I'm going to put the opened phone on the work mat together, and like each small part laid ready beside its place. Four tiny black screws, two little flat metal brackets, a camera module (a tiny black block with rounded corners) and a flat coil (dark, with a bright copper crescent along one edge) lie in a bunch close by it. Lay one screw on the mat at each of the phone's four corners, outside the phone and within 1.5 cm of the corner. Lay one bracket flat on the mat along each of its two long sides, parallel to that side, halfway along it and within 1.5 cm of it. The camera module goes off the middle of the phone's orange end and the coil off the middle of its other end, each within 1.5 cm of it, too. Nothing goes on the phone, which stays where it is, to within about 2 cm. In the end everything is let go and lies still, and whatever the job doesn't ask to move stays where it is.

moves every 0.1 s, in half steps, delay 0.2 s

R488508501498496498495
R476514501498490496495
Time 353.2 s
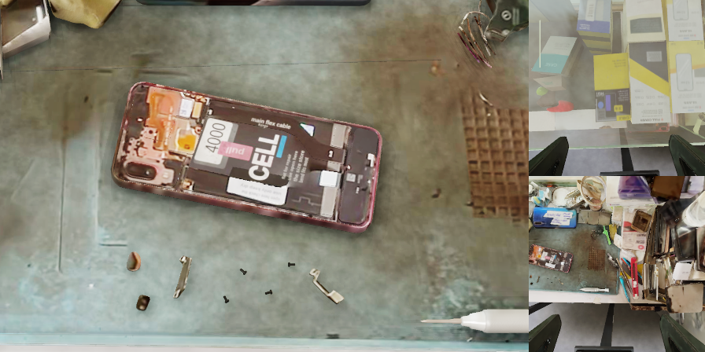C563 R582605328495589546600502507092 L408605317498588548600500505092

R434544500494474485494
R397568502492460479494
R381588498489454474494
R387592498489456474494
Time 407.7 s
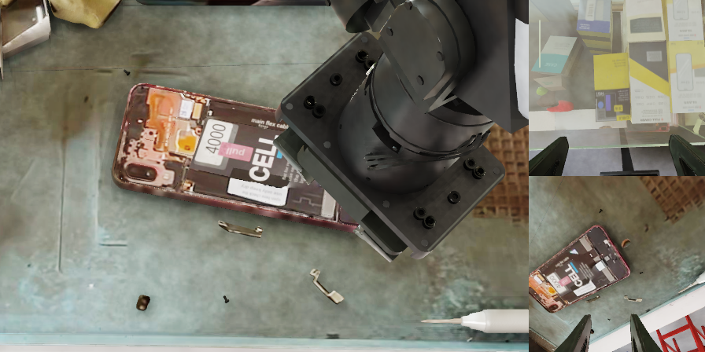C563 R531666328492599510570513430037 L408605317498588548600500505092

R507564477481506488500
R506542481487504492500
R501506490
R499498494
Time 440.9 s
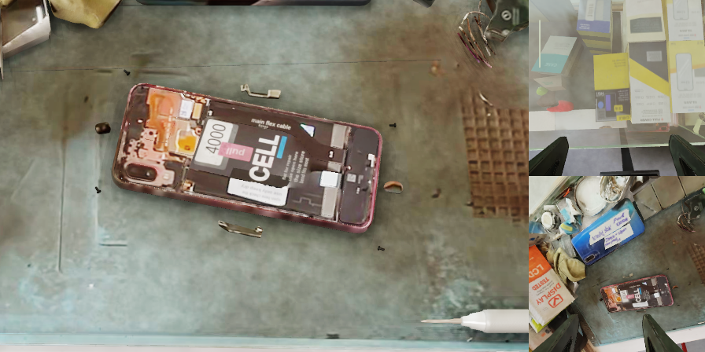C563 R527639359484595529584528454060 L408605317498588548600500505092

hold
hold
hold
hold
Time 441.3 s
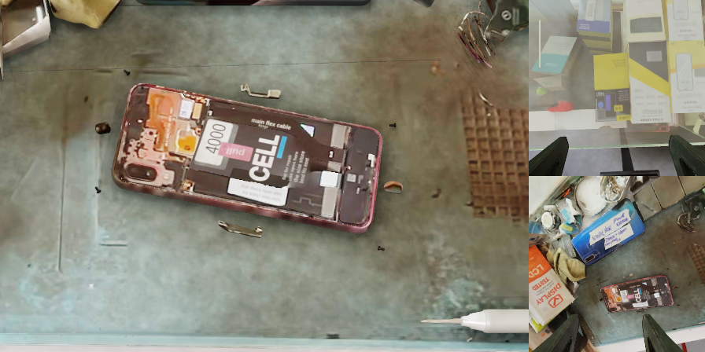C563 R527639359484595529584528454060 L408605317498588548600500505092

hold
hold
hold
hold
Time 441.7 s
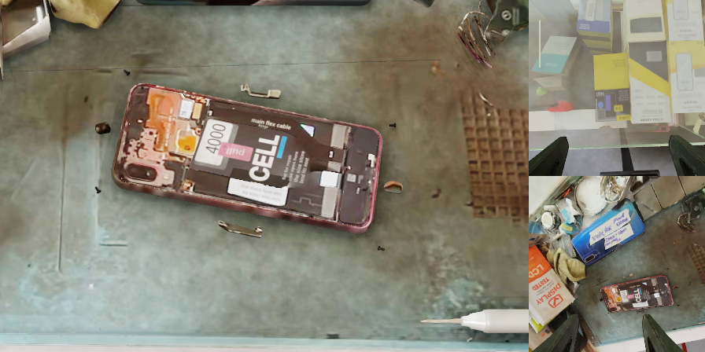C563 R527639359484595529584528454060 L408605317498588548600500505092

hold
hold
hold
hold
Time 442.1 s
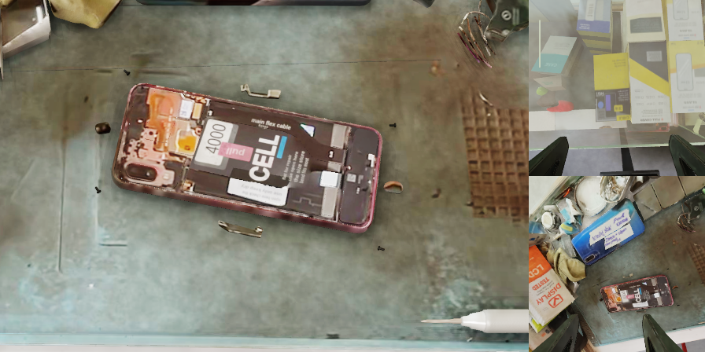C563 R527639359484595529584528454060 L408605317498588548600500505092

done
